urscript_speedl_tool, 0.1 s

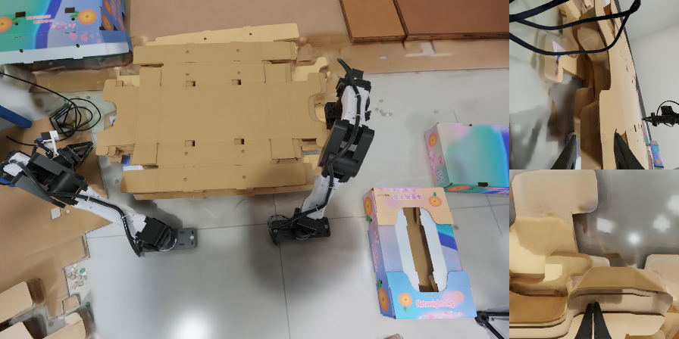R 301 916 528, -4 100 6, 7 6 -100, 0. L -550 917 434, 57 27 78, 46 -89 -2, 33. Camera 1017, 3 93 36, 100 -3 0

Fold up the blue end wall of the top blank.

speedl(in_tool([0.005, 0.000, 0.000, 0.00, 0.00, 0.00]), a=5) # right
rq_move(255) # right
speedl(in_tool([0.000, 0.000, 0.000, 0.00, 0.00, 0.00]), a=5) # left
rq_move(166) # left
